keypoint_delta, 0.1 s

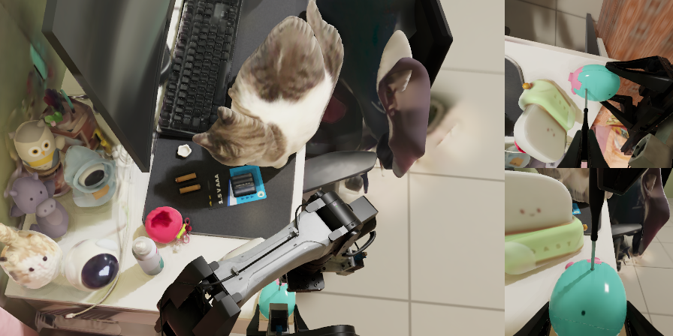R 47 1206 280, 1 30 95, 100 0 -1, 68. L 61 1106 319, -27 96 -5, 12 -1 -99, 7. Camera 1219, 0 90 44, 100 0 0

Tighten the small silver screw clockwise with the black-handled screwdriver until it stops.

R500500500505500500494500500 L498493499501500508503500494
